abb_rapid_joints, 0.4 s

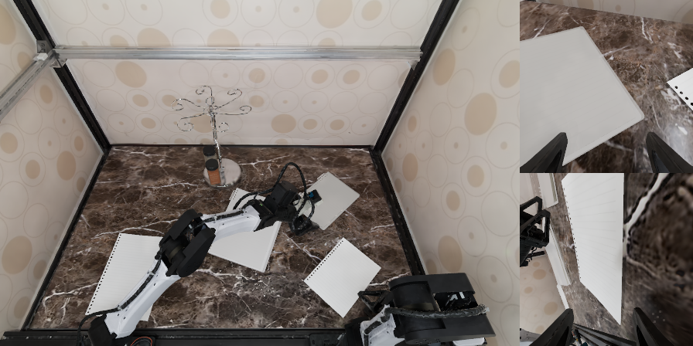R joints -89 89 31 -71 -37 -53, 103 -366 48, 60 52 -61, -47 -38 -79, 59. L joints -50 150 118 -5 21 14, 386 -250 33, 21 -80 -56, -97 -26 1, 78. Camera -124 -57 886, 64 -2 -77, -1 -100 1
T_ROB_R: MoveAbsJ [-88.8,88.8,30.9,-71.3,-37.2,-52.8], vmax, fine, tool0;
T_ROB_R: g_MoveTo 58.9;
T_ROB_L: MoveAbsJ [-50.2,149.8,117.8,-4.7,20.7,14.1], vmax, fine, tool0;
T_ROB_L: g_MoveTo 78.4;

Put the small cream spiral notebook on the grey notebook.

T_ROB_R: MoveAbsJ [-87.4,86.1,32.7,-75.5,-37.7,-51.6], vmax, fine, tool0;
T_ROB_R: g_MoveTo 59.7;
T_ROB_L: MoveAbsJ [-49.8,145.0,113.6,-4.7,20.8,14.4], vmax, fine, tool0;
T_ROB_L: g_MoveTo 79.5;
